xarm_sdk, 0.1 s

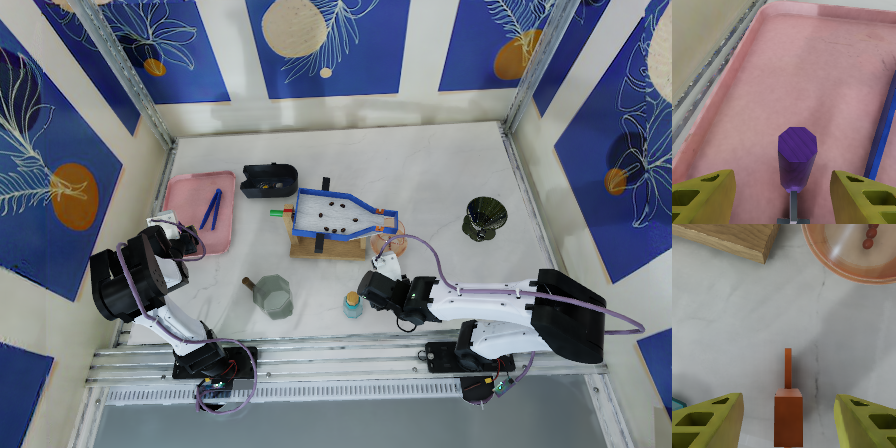R 169 -115 41, 56 15 -82, 25 -97 -1, 46. L 357 457 43, 84 23 -50, 26 -96 0, 47. Camera -177 -33 935, 52 4 -86, -1 -100 -5
right.set_servo_cartesian([169.2, -115.2, 41.1, -179.6, -35.2, 14.1])
right.set_gripper_position(419)
left.set_servo_cartesian([356.9, 457.4, 42.9, -179.7, -60.3, 15.0])
left.set_gripper_position(427)

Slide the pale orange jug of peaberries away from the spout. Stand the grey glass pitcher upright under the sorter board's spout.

right.set_servo_cartesian([169.2, -115.2, 41.1, -179.5, -35.2, 14.0])
right.set_gripper_position(417)
left.set_servo_cartesian([363.2, 456.0, 56.0, -180.0, -62.8, 14.3])
left.set_gripper_position(439)
